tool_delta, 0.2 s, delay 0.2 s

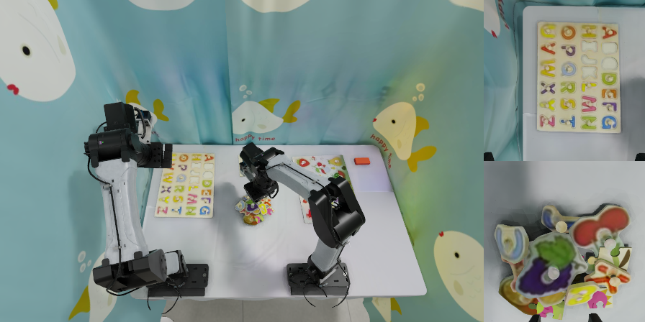R 54 850 366, -9 99 -4, 85 10 52, 32. L -258 619 391, -1 89 45, 100 2 -1, 95. Camera 930, 0 85 52, 100 0 0

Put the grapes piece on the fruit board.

R509497506518477486499
